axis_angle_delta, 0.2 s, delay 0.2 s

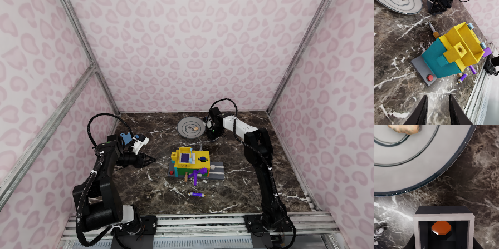R 486 -103 27, 22 14 -96, 52 -85 0, 40. L 252 233 166, 24 -79 -57, -58 -59 56, 29. Camera -140 64 874, 66 -1 -75, -2 -100 0

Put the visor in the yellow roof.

right position: -0.8 -0.4 0.6; rotation: -0.39 0.92 0.02 2.0; gripper: 0.0
left position: 0.0 0.0 0.0; gripper: 3.0
